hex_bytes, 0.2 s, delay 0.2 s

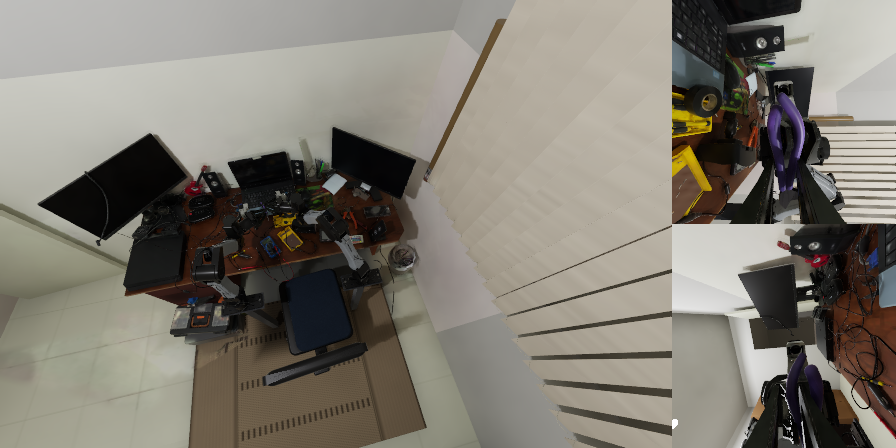R -378 1016 709, -100 -9 5, -9 99 -14, 21. L -375 1030 677, 71 4 70, 5 -100 0, 23. Camera 1239, 0 86 51, 100 1 0

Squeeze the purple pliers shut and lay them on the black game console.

80680C798800800800D5F8047FF7FD803807801FFF
